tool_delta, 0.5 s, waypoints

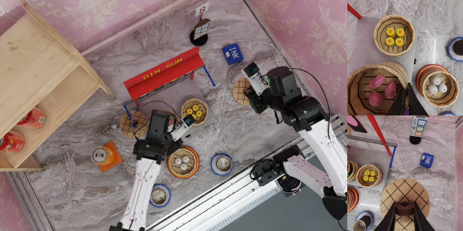R 247 925 251, -35 83 44, 78 0 62, 30. L 4 1026 120, 35 89 28, 59 2 -81, 7. Camera 1144, 0 98 18, 100 0 0

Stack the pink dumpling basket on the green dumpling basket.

R500500500500500500486 L497499507500499499493
